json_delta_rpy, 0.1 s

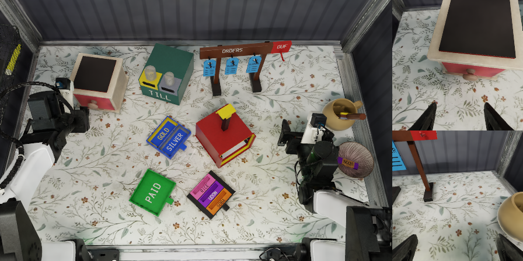R 369 -323 114, 95 -6 -30, -7 -100 -3, 91. L 414 344 123, 71 2 -71, -1 -100 -4, 55. Camera 1 2 928, 40 -1 -92, -1 -100 1

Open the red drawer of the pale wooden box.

{"left": {"position": {"x": 3.3, "y": -2.0, "z": -1.4}, "rotation": {"roll": -0.2, "pitch": 0.4, "yaw": -0.6}}}
